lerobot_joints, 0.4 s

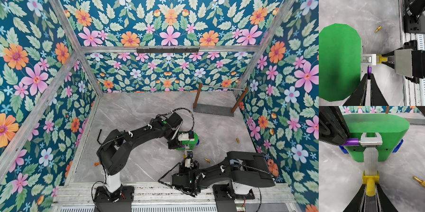R joints 85 98 35 -22 58 84, 162 -85 34, 84 -3 -55, -4 -100 0, 20. L joints -48 105 77 -42 26 37, 218 -49 109, -13 -52 -84, -99 4 12, 7. Camera -114 71 888, 63 0 -78, -2 -100 -1
{"right_j1.pos": 84.5, "right_j2.pos": 97.6, "right_j3.pos": 35.0, "right_j4.pos": -21.8, "right_j5.pos": 57.6, "right_j6.pos": 84.5, "right_grip.pos": 21, "left_j1.pos": -47.6, "left_j2.pos": 104.7, "left_j3.pos": 76.8, "left_j4.pos": -41.5, "left_j5.pos": 26.2, "left_j6.pos": 37.2, "left_grip.pos": 8}

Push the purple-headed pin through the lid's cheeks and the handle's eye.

{"right_j1.pos": 84.6, "right_j2.pos": 98.1, "right_j3.pos": 35.5, "right_j4.pos": -21.8, "right_j5.pos": 57.7, "right_j6.pos": 84.6, "right_grip.pos": 19, "left_j1.pos": -49.6, "left_j2.pos": 105.5, "left_j3.pos": 77.5, "left_j4.pos": -39.4, "left_j5.pos": 24.6, "left_j6.pos": 33.0, "left_grip.pos": 0}
